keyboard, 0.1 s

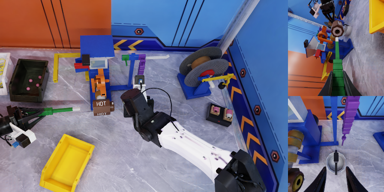R 65 696 402, -7 60 80, 100 -1 10, 40. L -265 725 331, 85 12 51, 8 93 -35, 20. Camera 847, 12 85 51, 99 -14 0

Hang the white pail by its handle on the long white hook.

R> r1 L> x13
